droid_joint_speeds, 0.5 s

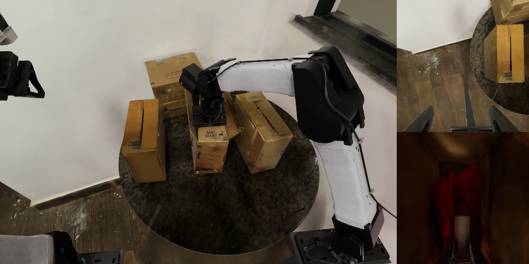R joints 39 127 101 -54 9 38, 382 -37 155, 23 0 -97, 0 -100 0, 18. L joints 13 78 98 -85 6 12, 274 358 417, 44 1 -90, 0 -100 -1, 69. Camera -76 36 678, 64 -6 -76, -9 -100 0

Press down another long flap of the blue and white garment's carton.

[0.00, 0.00, 0.01, -0.01, 0.00, 0.00, 0.68, 0.00, 0.00, 0.00, 0.00, 0.01, 0.00, 0.26]
